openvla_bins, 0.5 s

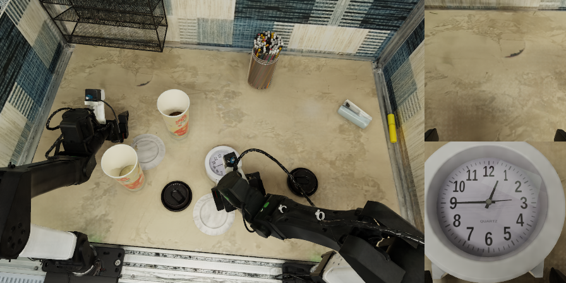R 57 121 836, -22 -21 95, 94 -32 14, 93. L -299 -82 855, 9 -59 80, 100 9 -5, 93. Camera 834, 1 -43 -90

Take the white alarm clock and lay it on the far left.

127 128 128 128 128 128 255 128 128 128 128 128 128 255
